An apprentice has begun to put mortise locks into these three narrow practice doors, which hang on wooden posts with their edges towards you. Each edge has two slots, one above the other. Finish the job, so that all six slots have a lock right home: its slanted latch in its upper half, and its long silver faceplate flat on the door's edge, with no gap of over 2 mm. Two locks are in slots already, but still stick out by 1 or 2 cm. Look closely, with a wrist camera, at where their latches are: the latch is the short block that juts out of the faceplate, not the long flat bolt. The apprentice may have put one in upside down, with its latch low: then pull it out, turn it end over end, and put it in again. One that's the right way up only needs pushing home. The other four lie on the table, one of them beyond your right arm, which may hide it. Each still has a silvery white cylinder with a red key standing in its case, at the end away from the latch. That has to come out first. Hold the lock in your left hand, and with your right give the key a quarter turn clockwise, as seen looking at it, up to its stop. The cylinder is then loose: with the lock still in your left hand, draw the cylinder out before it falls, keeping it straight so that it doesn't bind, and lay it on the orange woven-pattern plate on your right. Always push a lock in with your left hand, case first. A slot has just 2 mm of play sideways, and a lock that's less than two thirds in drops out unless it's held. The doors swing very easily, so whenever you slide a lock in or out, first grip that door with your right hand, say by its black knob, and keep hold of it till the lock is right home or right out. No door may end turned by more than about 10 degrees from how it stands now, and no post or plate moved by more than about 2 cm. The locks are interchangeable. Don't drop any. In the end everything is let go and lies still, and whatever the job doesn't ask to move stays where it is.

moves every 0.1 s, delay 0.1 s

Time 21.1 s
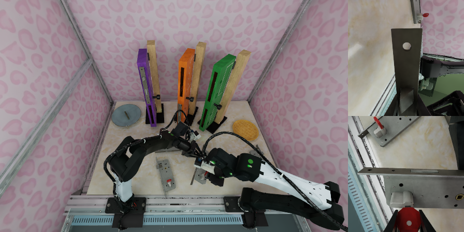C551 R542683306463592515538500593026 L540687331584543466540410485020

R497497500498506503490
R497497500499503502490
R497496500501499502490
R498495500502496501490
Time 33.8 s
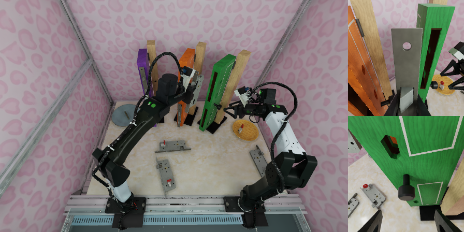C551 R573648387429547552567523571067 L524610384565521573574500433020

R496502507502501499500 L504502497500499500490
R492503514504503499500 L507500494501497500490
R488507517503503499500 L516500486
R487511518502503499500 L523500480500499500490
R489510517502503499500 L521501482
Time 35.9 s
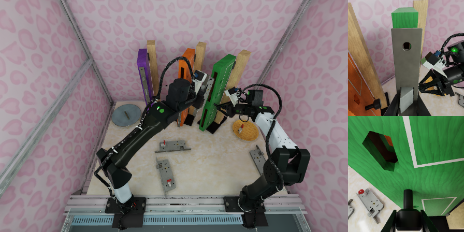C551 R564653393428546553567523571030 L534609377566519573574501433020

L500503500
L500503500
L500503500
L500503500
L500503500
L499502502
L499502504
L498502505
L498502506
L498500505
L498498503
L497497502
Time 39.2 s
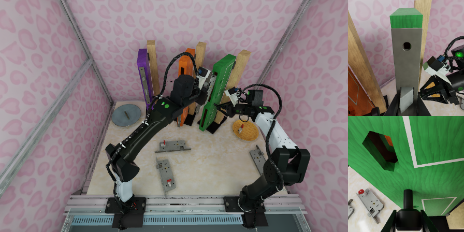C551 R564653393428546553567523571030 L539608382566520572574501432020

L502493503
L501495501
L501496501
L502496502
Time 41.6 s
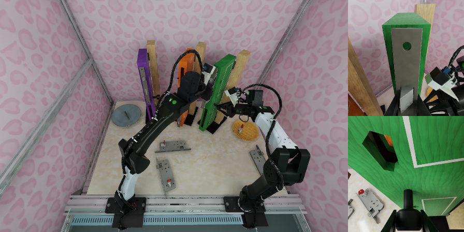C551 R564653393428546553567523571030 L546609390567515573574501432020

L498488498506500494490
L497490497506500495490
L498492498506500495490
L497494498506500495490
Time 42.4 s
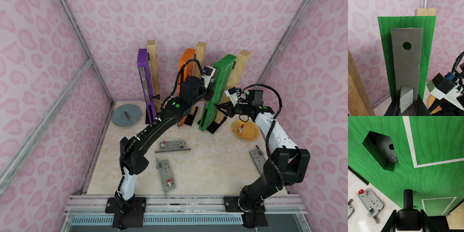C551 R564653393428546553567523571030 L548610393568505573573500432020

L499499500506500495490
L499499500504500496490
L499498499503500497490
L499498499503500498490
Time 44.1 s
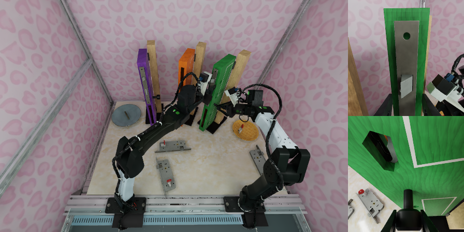C551 R564653393428546553567523571030 L547614392568493573573500432035

L489525489488501512500
L485516486489501511500
L489514490491501509471
L494520495492500508471
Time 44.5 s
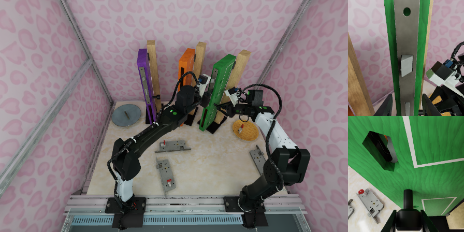C551 R564653393428546553567523571030 L544616389569502573573500431029

L500526499492500508486
L502529501492500508500
L502527501493500507500
L502525501494500507500
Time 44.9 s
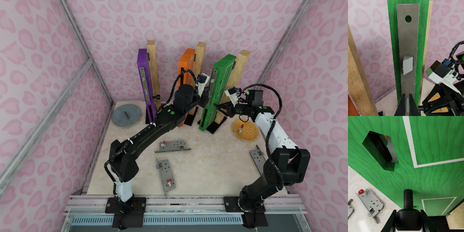C551 R564653393428546553567523571030 L543616388569504573573500431004

L502522501494500506500
L502518501496500505500
L502512501497500503500
L502508501
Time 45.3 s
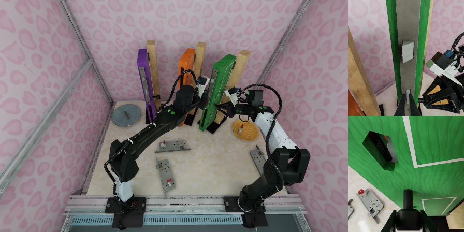C551 R564653393428546553567523571030 L543620387568511572573500431004

L502505501
L502503501
L502502502
L502502502
L502502501
L502501501
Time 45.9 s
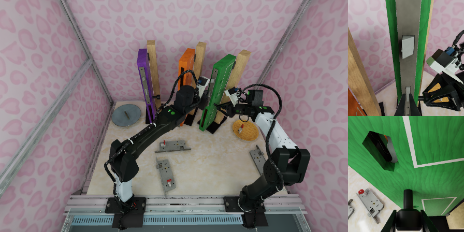C551 R564653393428546553567523571030 L543621387568512572573500431004

hold
hold
L499498500
L499497500
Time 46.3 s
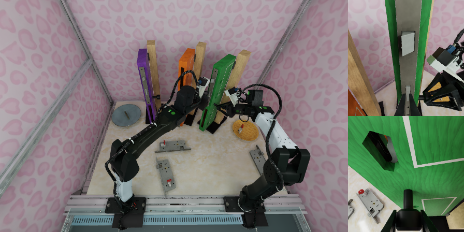C551 R564653393428546553567523571030 L543622388568513572573500431004

L499497500
L500497500
L500497500
L500497500
L500497500
L500498500
L500497500
L499498500
L499497500
L500498500
L500498500
L502498502
L504497504502500499500
L505497505
L506496506
L506494506
L505492505502500498500
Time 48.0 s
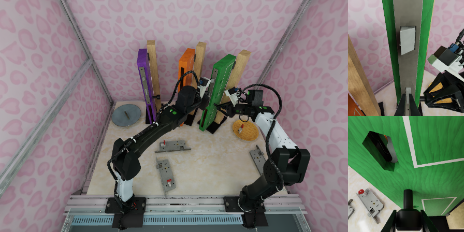C551 R564653393428546553567523571030 L544623389568513572573501431004

L505492505502500498500
L505494506
L505494505
L505496506
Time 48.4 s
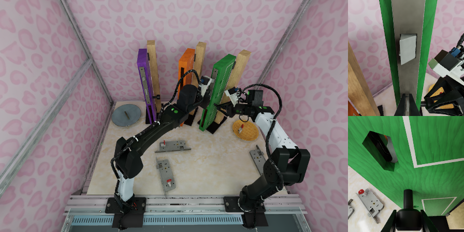C551 R564653393428546553567523571030 L546622391568511572573501431004

L506498505
L505499505
L505501505
L505504506
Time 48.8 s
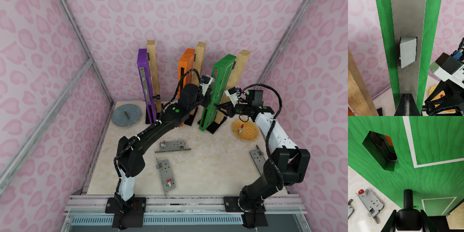C551 R564653393428546553567523571030 L547622392568510572573501431004

L506504506
L500500500
hold
hold
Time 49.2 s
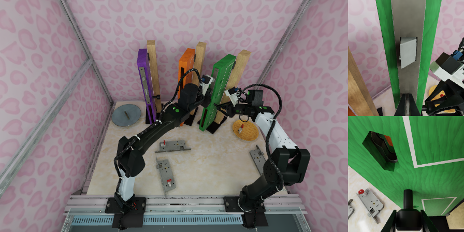C551 R564653393428546553567523571030 L547622392568511572573501431004

hold
R501498500
R502496499500501500490
R502496499500501500538
R502496499500501500538
R502496499500501500532
R502496499
R502496499
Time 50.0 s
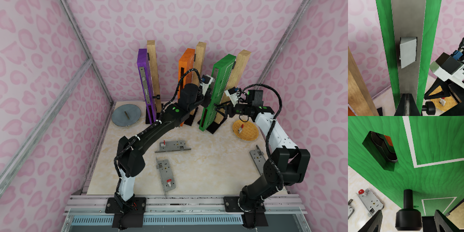C551 R564653393428546553567523571067 L547622392568511572573501431004

R502496499
R502496499
R504494491499499500500 L496496495501500499500
R506492483498497500500 L491491490503500498500
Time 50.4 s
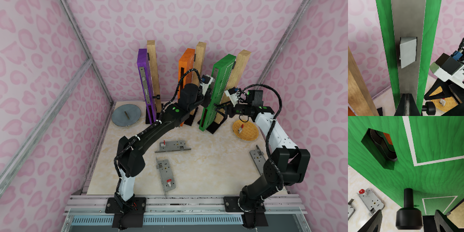C551 R564654392428546552567524571067 L547622392568511572573501431004

R518486476498499500500 L479493481504499500500
R530480472499501499500 L468491472505498503500
R532478461498508499500 L457484459519499515500
R526480452496513499500 L451478451533500527500
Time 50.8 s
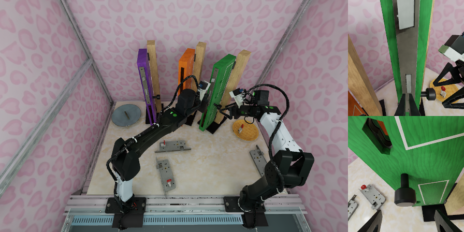C551 R571652388431550553570526566067 L542628388567514573573505432004

R497503442490510498526 L453487442543501537540
R477529440483508495526 L459499437547502542540
R457552450479499489514 L470513434547504543526
R444562459478492484500 L476520436546505541506
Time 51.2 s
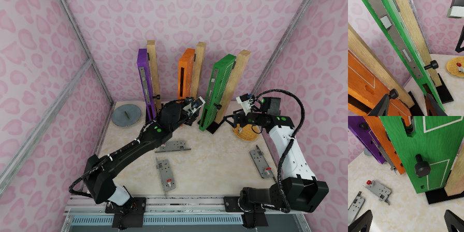C551 R570649370437555555576526560093 L527627369566511574560552439045

R440560471482484476500 L479524440544505536500
R439556478485479471500 L480525443542505532500
R438550490490474467500 L482525447539506527500
R437540500497469465500 L484523451536506523500
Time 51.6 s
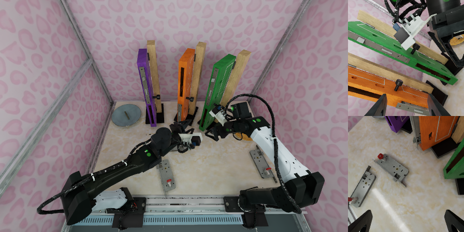C551 R547665358442576529566523571093 L521639348570508571527589464049

R438536506502466465500 L486522458533505518500
R440537507504464466500 L487521462529505515500
R445544507504463467500 L487520467526505512500
R449549505504462467500 L488518469524505510500
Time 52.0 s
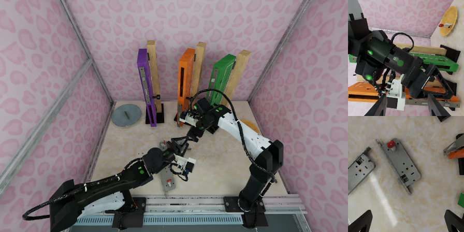C551 R521675361461591513540504592093 L517650334575502566504600492049

R454555503504463470500 L488516471522505507500
R457559501504464472500 L489517471521505506500
R471553498502472478500 L488517474519504505500
R483545497499480484500 L489517477517504505500
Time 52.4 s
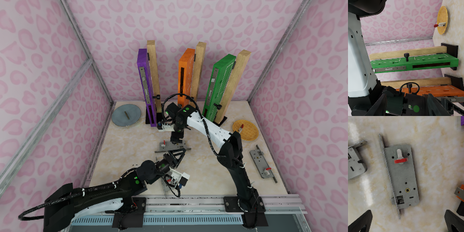C551 R500691363480598509504492600093 L513658325579497561494599513049

R499531495498489488500 L491515483512503504500
R505520497498494492500 L493514488507502504500
R508513496498496494500 L497508492503501502500
R508512497497497495500 L499504495
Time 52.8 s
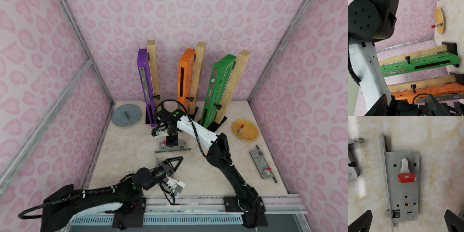C551 R496699363487599507492491599093 L511663320581494558489596525049

R507512496497498495500 L500502498
R507511496497498495500 L499503499
R507511496497498495500 L500504499
R507511497497498495500 L500504499
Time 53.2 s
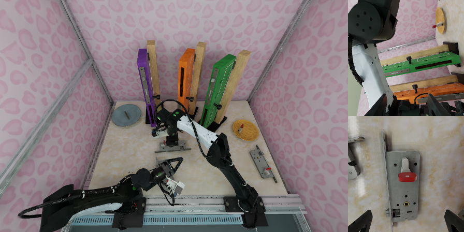C551 R496699363487599507491492599093 L510663319582493558489596527049

R506511497498499496500 L500504499
R504508498499499497500 L500504499
R503503498 L500503500
R502502499 L500502500
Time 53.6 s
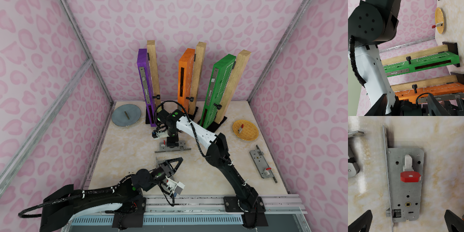C551 R497701362490599506489493599093 L510663319582494558489596527049

R502502499
R501501499
hold
L500502500
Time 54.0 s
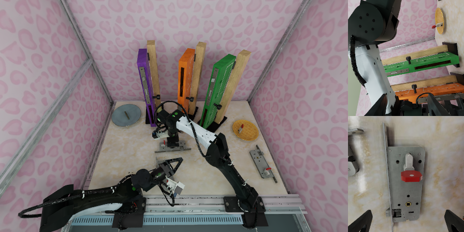C551 R498702362491599505489494599093 L510663319582494558489596526049

hold
hold
hold
hold
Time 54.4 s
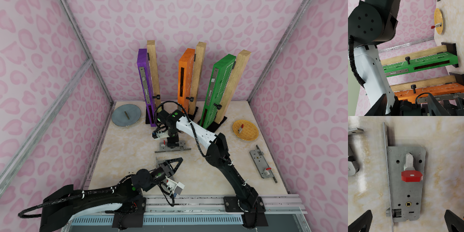C551 R498702362491599505489494599093 L510664319582494558489596525049

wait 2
R500513500498501498500
R500527500496501497500
R501539499494501494500
R503547498492501493500
R501543499493500494500
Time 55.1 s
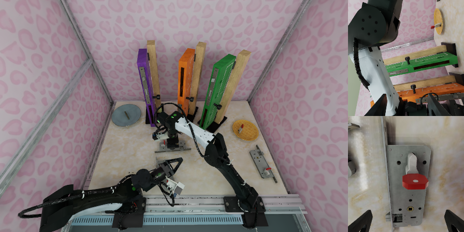C551 R498708362495600502488497599093 L510664319582495558488596525049

R498531501496500496500
R495515504
R495506504
R497502502
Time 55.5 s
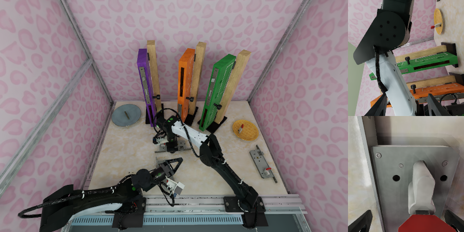C551 R498719361500600498488502599093 L510664319582495558488596525049

R499502501
R500502500
R500502500
R500502500
R499503500
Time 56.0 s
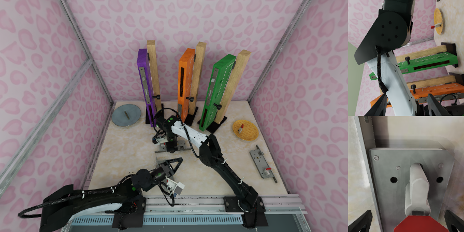C551 R498719362500600498488502599093 L510664319582495558488596525049

R500503500
hold
hold
hold
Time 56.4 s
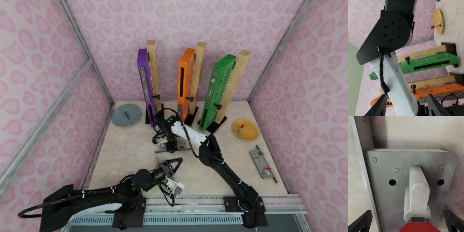C551 R498720362500600498488503599093 L510664319582495558488596525049

hold
R499499500500501501460
R499499500500500501460
R499499500500500501460
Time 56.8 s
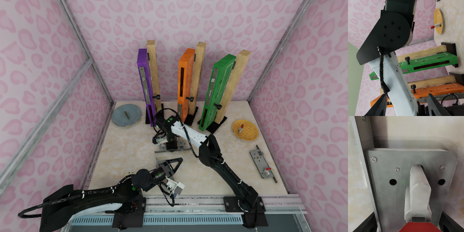C551 R498720362501600497488503599071 L510664319582495558488596525049

R500499500500500501460
R500499500500500501460
R500499500500500501460
R498493502501501502490 L500501500
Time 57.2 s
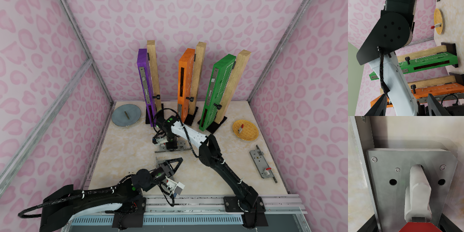C551 R498720362500600497488503599068 L510664319582495557488596525049

R496487503503501504490 L501503501500500501500
R493474504505503508490 L507512504498500506500
R491460505506505511490 L513520506496500510500
R502440501506515515490 L521526509495500513500
R512420498506525518490 L527525511494500514500
R530406493505534520490 L531517513495500512500
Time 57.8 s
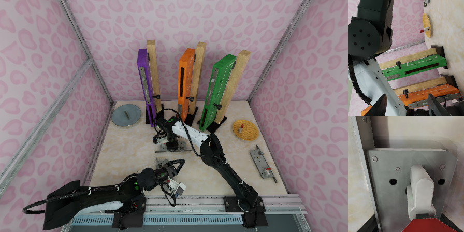C551 R500719360499600497495503600068 L514672320582507557477595520049

R538397496507538523490 L531514513496500510500
R546405496506541524490 L532510514497500507500
R552419494504542524490 L533511514498500506500
R555437490501542524490 L536511515498501504500
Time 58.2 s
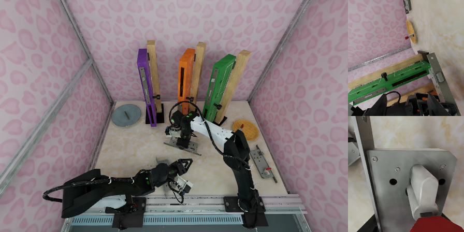C551 R517698356488599499532505595068 L523681324580523556464592514049

R555449488499542524490 L539508516499501502500
R548458488500539524490 L535502516500501500500
R540462489502536525490 L530497515
R526469493504527521490 L521492512502500497500
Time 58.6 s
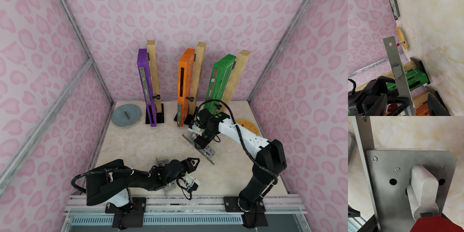C551 R541690350477597501569516571068 L533689328578531554457589511049

R516475496505519517490 L515491510502499497500
R500477504507510513490 L509490508502499497500
R491479507508504512490 L507490507502499497500
R487478509509501511490 L505491507502499497500
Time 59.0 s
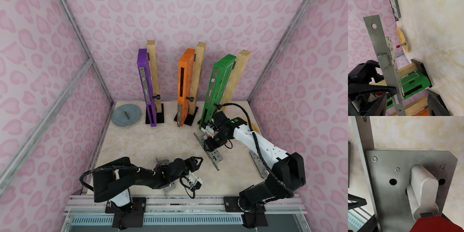C551 R551688346471596504582522553068 L537689329579531553457589511049

R486477510510500510490 L505491507502499497500
R488477509510500510490 L505490507502499497500
R488477509510499509490 L505490506502499497500
R489479508509499508490 L505492505502499498500
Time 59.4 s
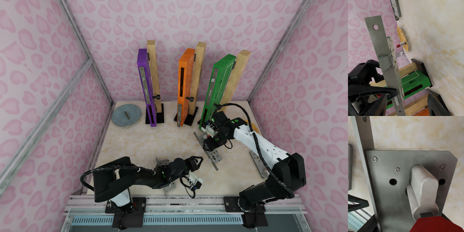C551 R550687346469595506582524553068 L537688330579530554457590511049

R492485506506499506490 L503495503
R494492505503499504490 L501498502
R496496504
R498497504
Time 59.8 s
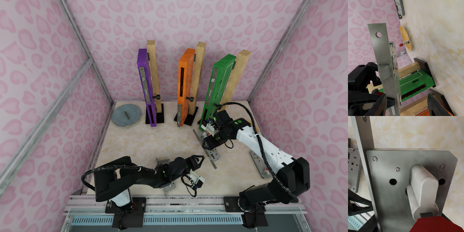C551 R548683347463592511580526554068 L538687331579528554459590512049

R499498504
R499498503
R499498503
R500498503 L502502501498499502500
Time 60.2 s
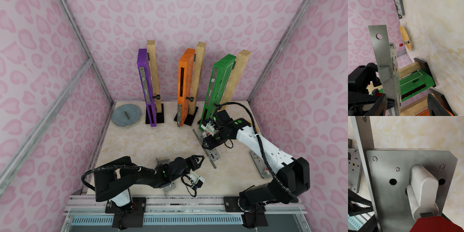C551 R547683347462592511580526555068 L538687331579528554459590513049

R500498503 L506504502495498504500
R500499502 L515495502495499502500
L522488500495500500500
L520495501496501500500
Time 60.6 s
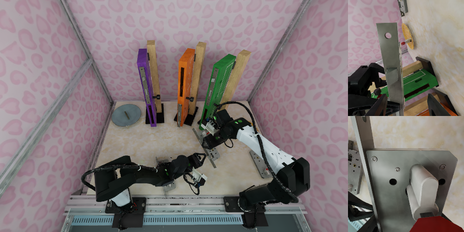C551 R547682348462592512580526555068 L541683333578527556460591512049

L516504501496501502500
L512514500495501504500
L510514500496501504500
L508510499496501502500
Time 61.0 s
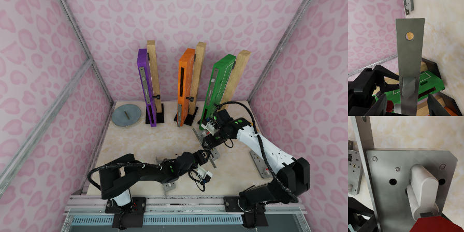C551 R547682348462592512580526555068 L547681336578527556461591511049

L506507498497501501500
L504506497497501501500
L503505496497501501500
L502504496497501501500
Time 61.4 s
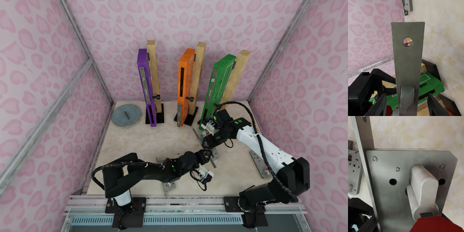C551 R547683348462592512580526555068 L548682336578528556460591511049

L501505496497501501500
L501506496497501501500
L501506496497501501500
L501506496497501502500
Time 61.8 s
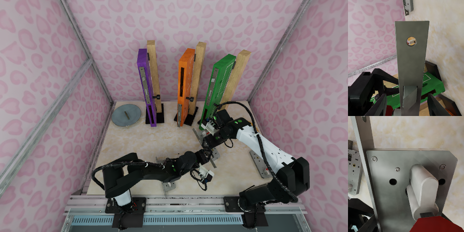C551 R547683348462592512580526555068 L548681336578528556460591510049

L501505496
L501503497
L501501497
L502500497
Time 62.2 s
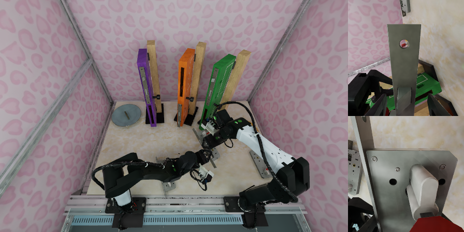C551 R547683348462592512580526555068 L548683336578530555459591508049

L502499497
L501498498
hold
hold
